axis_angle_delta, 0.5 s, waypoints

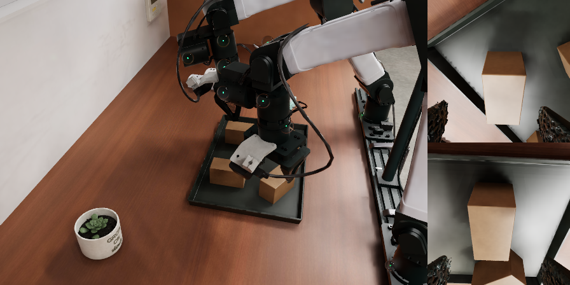R 358 -104 96, -22 1 -98, 2 -100 -1, 68. L 245 102 92, -11 -13 -99, 83 -55 -2, 68. Camera 242 695 571, 17 -79 -58, -98 -21 0

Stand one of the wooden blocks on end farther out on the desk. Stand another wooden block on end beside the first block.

right position: 0.1 -0.2 -5.8; rotation: -0.09 0.94 -0.32 6.2; gripper: 6.8
left position: -0.3 -1.1 -6.0; rotation: -0.83 0.55 0.06 7.8; gripper: 6.8
